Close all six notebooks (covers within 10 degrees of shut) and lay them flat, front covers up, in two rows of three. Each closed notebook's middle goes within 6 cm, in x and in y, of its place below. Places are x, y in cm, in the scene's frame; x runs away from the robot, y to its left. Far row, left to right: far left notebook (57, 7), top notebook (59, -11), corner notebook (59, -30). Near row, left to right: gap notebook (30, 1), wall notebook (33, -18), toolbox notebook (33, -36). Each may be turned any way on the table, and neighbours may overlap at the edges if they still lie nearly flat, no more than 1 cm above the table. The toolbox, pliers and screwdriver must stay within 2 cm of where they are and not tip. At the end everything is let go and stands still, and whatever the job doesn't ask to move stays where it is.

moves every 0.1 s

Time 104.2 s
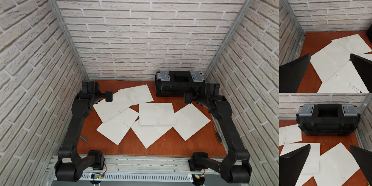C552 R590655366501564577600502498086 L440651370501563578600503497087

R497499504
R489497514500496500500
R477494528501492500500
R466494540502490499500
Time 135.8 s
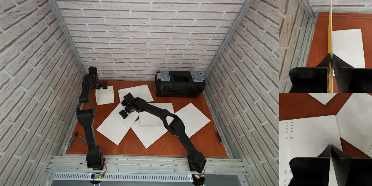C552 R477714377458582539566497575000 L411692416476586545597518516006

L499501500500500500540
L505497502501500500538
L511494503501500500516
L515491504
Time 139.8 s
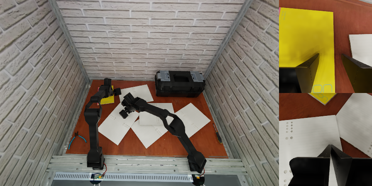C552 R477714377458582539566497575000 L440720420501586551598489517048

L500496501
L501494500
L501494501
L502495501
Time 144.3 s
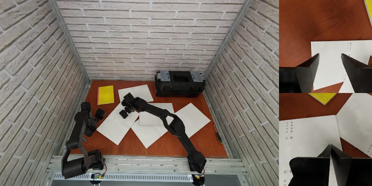C552 R477714377458582539566497575000 L430706342511595530550469581048

L501501498
hold
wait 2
L510506491499501499500
L529520471496503495500
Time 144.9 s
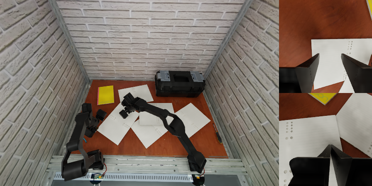C552 R477714377458582539566497575000 L433708339512595529550468581048

L541532454494505493500
L533529459495504494500
L515514480497502497500
L503502496
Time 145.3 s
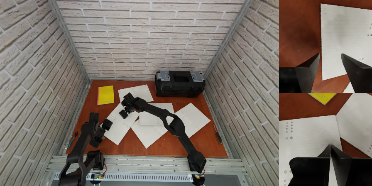C552 R477714377458582539566497575000 L443716326519595523551470581048

hold
hold
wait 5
R500504499498500498500 L501503501
R499507498496499496500 L501505500501499500500
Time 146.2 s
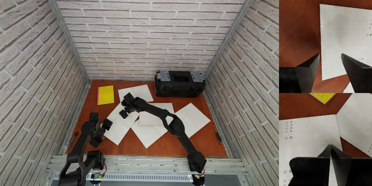C552 R477715377460583538566498575000 L443717327520595523552470580048

R499508498496499496500 L501505501
R499506498497500497500 L500505500
R498506498497500497500 L500505500
R499506498497500497500 L501505500501500501500
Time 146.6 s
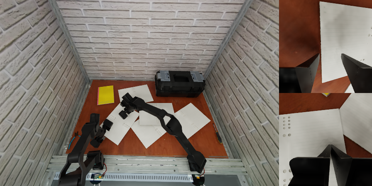C552 R476718376463587534565498576000 L443718327520595524551469580048

R499505499 L500504500
R500504500 L500504500
R500504500 L500504499
R500504500 L500503499
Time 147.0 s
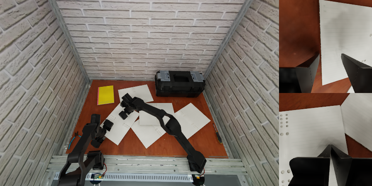C552 R476720376465588532565498576000 L443720327519595525551469580048

R500504500 L499503500
R500504500 L500503500
R500504500 L500503499
R500505499 L500503499
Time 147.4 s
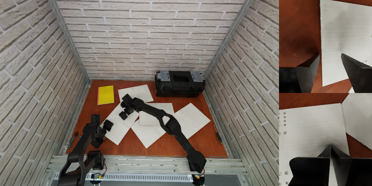C552 R476721376465588533565498576000 L443721327519595525551469580048

R499504500 L499503499
R499503500 L500502499
R500505499 L500503499
R500507499 L500503499
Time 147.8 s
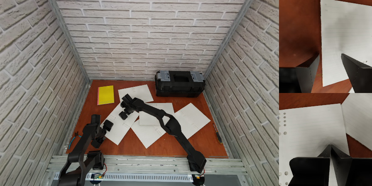C552 R476721376464587533565498576000 L443721327519595525551469580048

R500506499 L500503499
R501506499 L500503499
R501505498 L500502499
R501504499
